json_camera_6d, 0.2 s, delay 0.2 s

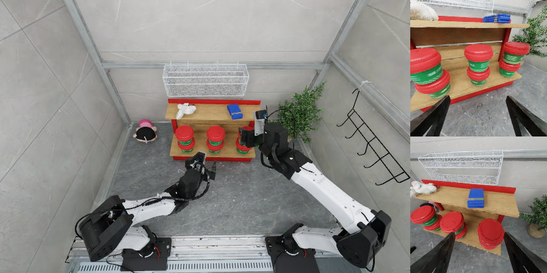R 188 -34 740, -24 -50 83, 97 -17 18, 80. L 1 108 802, 35 -60 72, 93 28 -23, 94. Camera 879, 0 -64 -77
{"right": {"position": [0.188, -0.034, 0.740], "rotation": [-0.052, -0.849, -0.526, 0.969, -0.171, 0.180], "gripper": 0.080}, "left": {"position": [0.001, 0.108, 0.802], "rotation": [0.067, -0.751, -0.656, 0.933, 0.280, -0.225], "gripper": 0.094}}

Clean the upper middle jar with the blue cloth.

{"right": {"position": [0.181, -0.045, 0.758], "rotation": [-0.130, -0.929, -0.347, 0.977, -0.180, 0.114], "gripper": 0.080}, "left": {"position": [0.009, 0.104, 0.810], "rotation": [0.083, -0.755, -0.650, 0.929, 0.294, -0.223], "gripper": 0.094}}
